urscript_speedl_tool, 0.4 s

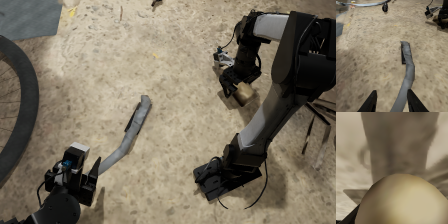R 345 700 386, 16 95 -27, 84 2 55, 76. L -89 597 118, 28 45 85, 95 1 -32, 44. Camera 715, 15 91 38, 99 -16 0

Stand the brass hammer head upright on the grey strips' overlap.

speedl(in_tool([-0.001, 0.001, -0.003, -0.01, 0.01, 0.00]), a=5) # right
rq_move(196) # right
speedl(in_tool([0.000, 0.000, 0.000, 0.00, 0.00, 0.00]), a=5) # left
rq_move(135) # left
